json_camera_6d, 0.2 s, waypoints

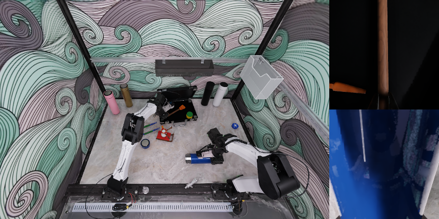R 300 309 843, -1 65 76, -2 -76 65, 65. L 10 52 1060, 39 35 85, 58 62 -53, 11. Camera 876, -1 -65 -76
{"right": {"position": [0.300, 0.309, 0.843], "rotation": [-1.000, 0.011, -0.017, -0.019, -0.761, 0.648], "gripper": 0.065}, "left": {"position": [0.010, 0.052, 1.060], "rotation": [0.715, -0.698, -0.041, 0.577, 0.622, -0.529], "gripper": 0.011}}

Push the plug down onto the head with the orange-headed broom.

{"right": {"position": [0.301, 0.309, 0.843], "rotation": [-1.000, 0.008, -0.016, -0.016, -0.762, 0.647], "gripper": 0.050}, "left": {"position": [0.007, 0.039, 1.032], "rotation": [0.717, -0.697, -0.024, 0.577, 0.612, -0.541], "gripper": 0.000}}
